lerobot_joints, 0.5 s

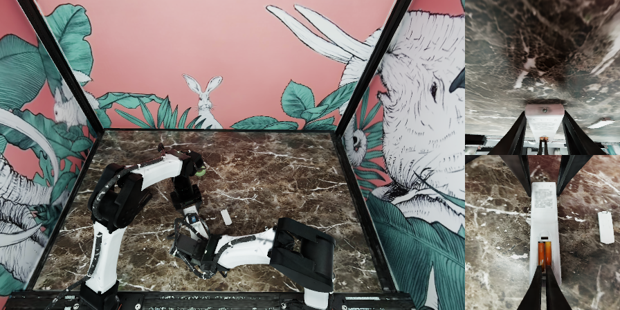R joints 73 105 57 -19 26 46, 181 44 35, 52 21 -83, 38 -92 0, 5. L joints -28 126 92 -65 11 -50, 313 96 18, -24 -10 -97, 39 -92 0, 48. Camera -122 -56 882, 63 0 -77, 0 -100 1
{"right_j1.pos": 73.3, "right_j2.pos": 105.3, "right_j3.pos": 57.1, "right_j4.pos": -18.5, "right_j5.pos": 26.1, "right_j6.pos": 45.6, "right_grip.pos": 5, "left_j1.pos": -27.7, "left_j2.pos": 126.1, "left_j3.pos": 91.8, "left_j4.pos": -64.7, "left_j5.pos": 10.9, "left_j6.pos": -50.3, "left_grip.pos": 52}

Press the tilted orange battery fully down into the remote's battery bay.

{"right_j1.pos": 73.0, "right_j2.pos": 106.8, "right_j3.pos": 58.2, "right_j4.pos": -18.7, "right_j5.pos": 26.4, "right_j6.pos": 45.8, "right_grip.pos": 5, "left_j1.pos": -27.8, "left_j2.pos": 125.7, "left_j3.pos": 90.7, "left_j4.pos": -63.2, "left_j5.pos": 9.7, "left_j6.pos": -48.9, "left_grip.pos": 40}
